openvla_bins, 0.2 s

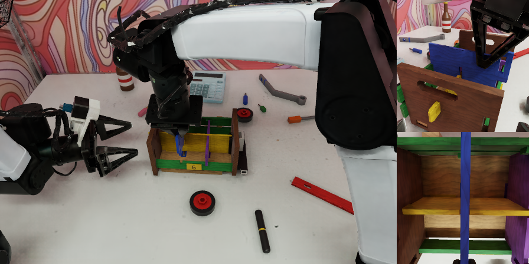R -40 1 559, 5 53 84, 100 5 -8, 5. L -153 15 566, 95 -17 25, 30 64 -71, 87. Camera 495, -3 -74 -68

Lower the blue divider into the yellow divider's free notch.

128 129 129 128 128 128 0 128 128 128 128 128 128 235
